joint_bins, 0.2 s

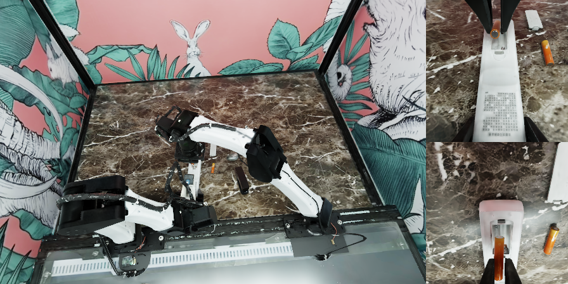R joints 58 140 129 -78 3 67, 258 95 55, 5 -2 -100, -15 -99 2, 9. L joints -83 86 20 -5 -53 -65, 153 107 13, 80 -11 -59, -15 -99 -2, 48. Camera -155 38 853, 52 -3 -85, -8 -100 -2

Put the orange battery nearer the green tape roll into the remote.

128 129 127 128 126 126 10 128 128 128 128 128 128 13
